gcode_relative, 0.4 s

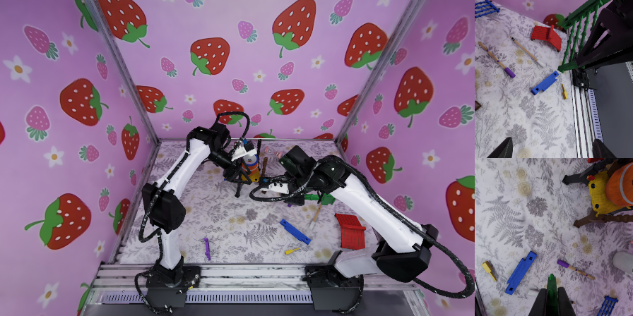R 215 -101 278, 28 24 -93, 96 -13 26, 10. L 281 19 290, -29 -79 -54, -90 3 43, 67. Camera -124 55 882, 64 0 -77, 0 -100 -1

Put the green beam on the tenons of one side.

T1 G91 G1 X5.3 Y-10.7 Z9.3 A6.1 B6.8 C-12.6 S0.0
T2 G91 G1 X-1.1 Y6.8 Z28.1 A-5.3 B-8.8 C0.6 S46.2
